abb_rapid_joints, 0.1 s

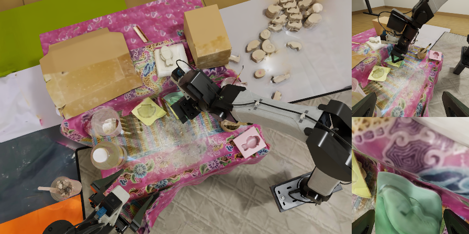R joints 36 112 72 -21 2 13, 382 -55 44, 42 26 -87, 39 -92 -8, 92. L joints -19 26 28 -26 39 15, 169 152 226, 48 -82 -31, -86 -50 1, 91. Camera 144 60 843, 24 -8 -97, -32 -95 0
T_ROB_R: MoveAbsJ [35.6,112.3,72.1,-20.5,2.0,13.2], vmax, fine, tool0;
T_ROB_R: g_MoveTo 92.2;
T_ROB_L: MoveAbsJ [-18.5,26.2,28.2,-25.8,38.6,15.2], vmax, fine, tool0;
T_ROB_L: g_MoveTo 90.6;

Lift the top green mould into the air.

T_ROB_R: g_MoveTo 87.1;
T_ROB_L: g_MoveTo 92.2;
